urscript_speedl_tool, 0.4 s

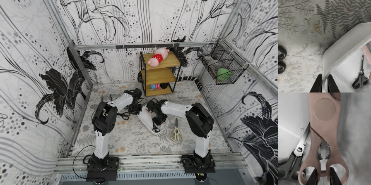R 142 836 395, 13 99 5, 77 -13 63, 21. L -34 808 461, 19 98 1, 98 -19 1, 8. Camera 874, -2 76 65, 100 3 0

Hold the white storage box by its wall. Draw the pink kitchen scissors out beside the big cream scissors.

speedl(in_tool([0.000, 0.007, -0.067, 0.00, 0.00, 0.00]), a=5) # right
rq_move(255) # right
speedl(in_tool([0.000, 0.000, 0.000, 0.00, 0.00, 0.00]), a=5) # left
rq_move(255) # left
